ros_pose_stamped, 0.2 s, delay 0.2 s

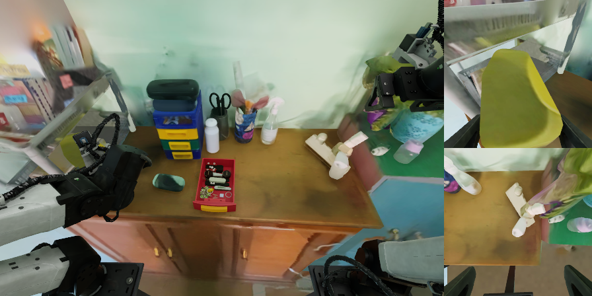R 276 -362 319, 47 -2 -88, -3 -100 0, 94. L 240 344 167, 69 68 -24, 69 -72 -5, 82. Camera -90 1 564, 70 2 -72, 2 -100 -1
right_pose: {position: {x: 0.2762, y: -0.3621, z: 0.3190}, orientation: {x: 0.969, y: -0.012, z: 0.245, w: 0.005}}
right_gripper: {position: 0.0940}
left_pose: {position: {x: 0.2404, y: 0.3441, z: 0.1672}, orientation: {x: -0.736, y: -0.280, z: -0.564, w: 0.248}}
left_gripper: {position: 0.0817}

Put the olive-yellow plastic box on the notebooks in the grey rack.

right_pose: {position: {x: 0.2763, y: -0.3621, z: 0.3190}, orientation: {x: 0.969, y: -0.012, z: 0.245, w: 0.005}}
left_pose: {position: {x: 0.2700, y: 0.3732, z: 0.1696}, orientation: {x: -0.710, y: -0.354, z: -0.542, w: 0.278}}
left_gripper: {position: 0.0412}
